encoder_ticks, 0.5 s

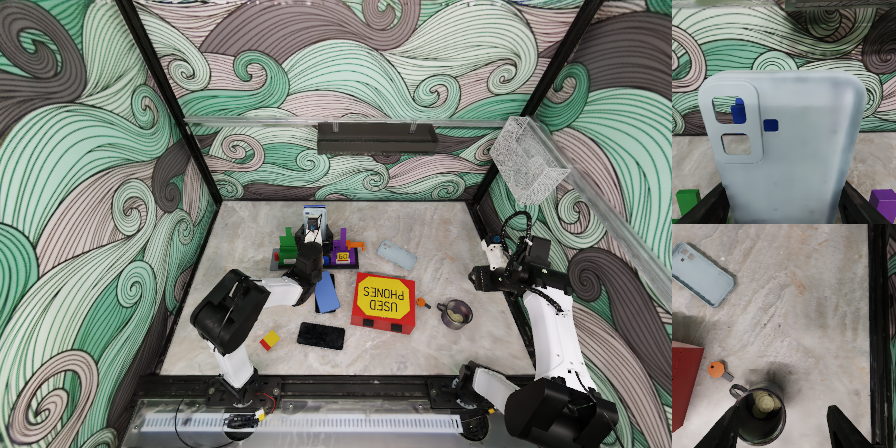R joints -20 65 59 -55 -12 -20, 266 -366 191, 52 3 -85, 6 -100 0, 60. L joints -33 101 44 52 -34 -2, 439 124 196, 100 1 -7, 1 -100 -2, 74. Camera -120 60 894, 64 0 -77, 0 -100 1
1821,2783,2714,1421,1914,1817,60,1668,3194,2546,2636,1659,2027,74

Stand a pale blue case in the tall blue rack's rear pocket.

1821,2783,2714,1421,1914,1817,60,1684,3241,2569,2683,1673,2016,33
